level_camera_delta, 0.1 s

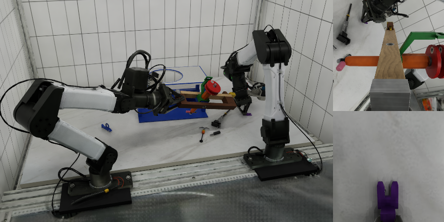R 349 670 1187, 25 97 2, 6 1 -100, 11. L 45 477 928, 85 26 45, 43 -84 -33, 24. Camera 685, 0 49 87, 100 0 0

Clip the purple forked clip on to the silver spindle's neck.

R499488501500500500489 L500500500500500500476
